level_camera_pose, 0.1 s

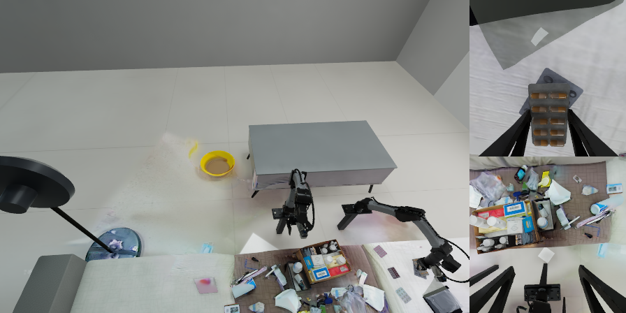R 370 1291 509, 3 88 -47, -100 1 -5, 93. L 1218 1573 388, 3 99 -15, -98 0 -18, 54. Camera 1601, 0 76 65, 100 0 0
R593823377503588453400501495093 L804893347503599485402500482054

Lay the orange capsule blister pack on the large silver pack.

L805893345503598482401500485048
